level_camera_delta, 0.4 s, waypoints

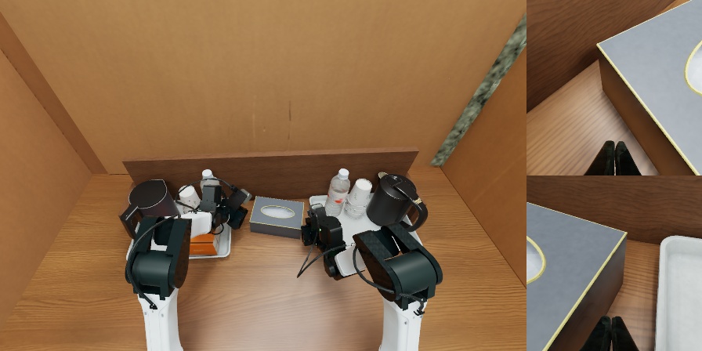R 145 768 502, -24 43 87, 97 0 26, 0. L -82 766 543, 55 63 55, 72 -2 -70, 0. Camera 820, -1 73 69, 100 2 0

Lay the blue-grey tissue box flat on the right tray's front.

R477500501499498501500 L527502498499505499500
